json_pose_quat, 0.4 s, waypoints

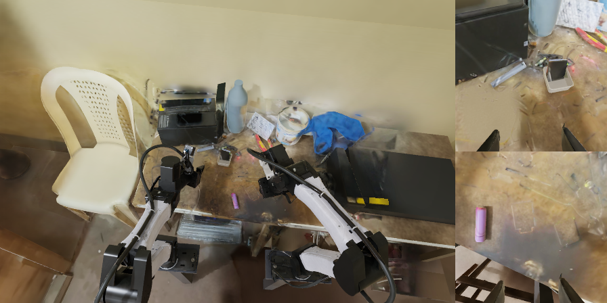R 229 -101 139, 25 16 -95, 38 -92 -5, 44. L 311 165 122, 79 -32 -53, -34 -94 6, 52. Camera -150 32 970, 53 2 -85, 7 -100 2
{"right": {"position": [0.229, -0.101, 0.139], "rotation": [0.054, -0.970, -0.190, -0.141], "gripper": 0.044}, "left": {"position": [0.311, 0.165, 0.122], "rotation": [0.110, 0.862, -0.138, 0.475], "gripper": 0.052}}

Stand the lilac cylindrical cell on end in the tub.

{"right": {"position": [0.221, -0.007, 0.112], "rotation": [0.023, -0.988, -0.149, -0.032]}, "left": {"position": [0.263, 0.226, 0.191], "rotation": [0.166, 0.843, -0.260, 0.441]}}
